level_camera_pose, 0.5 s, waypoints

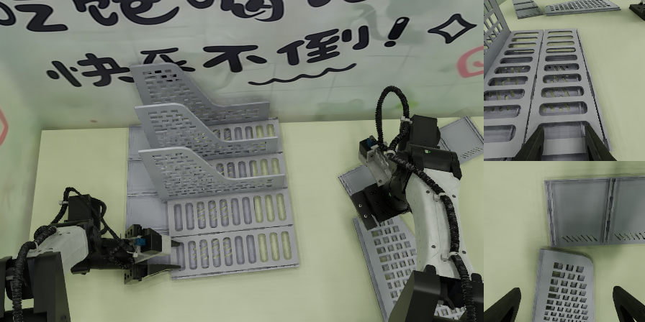R 267 970 288, -3 100 5, 92 0 40, 93. L -131 1025 205, 90 44 6, 6 1 -100, 40. Camera 1050, 0 93 36, 100 0 0
R567742322497600505592500540093 L467756301590544506506501400040

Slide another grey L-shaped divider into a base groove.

R569753319499600498593501537094 L466760300587549504505499400040
